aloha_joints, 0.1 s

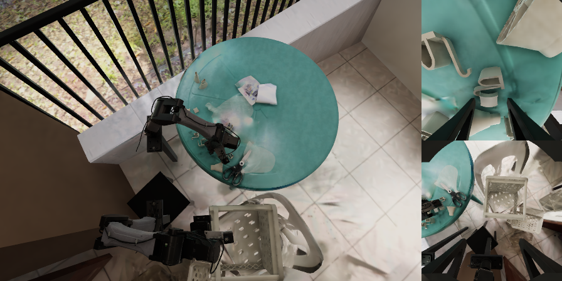R joints -13 77 99 -85 -6 -12, 274 -268 314, 44 3 -90, 3 -100 -2, 92. L joints -19 113 73 -50 0 47, 328 126 19, -1 1 -100, -91 -42 0, 55. Camera 279 -166 1180, 2 27 -96, 100 -7 0
[-0.328, 1.965, 1.269, -0.879, 0.004, 0.814, 0.60, -0.221, 1.348, 1.721, -1.487, -0.110, -0.212, 1.00]

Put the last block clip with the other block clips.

[-0.325, 1.976, 1.266, -0.852, 0.009, 0.799, 0.60, -0.221, 1.348, 1.721, -1.487, -0.110, -0.212, 1.00]
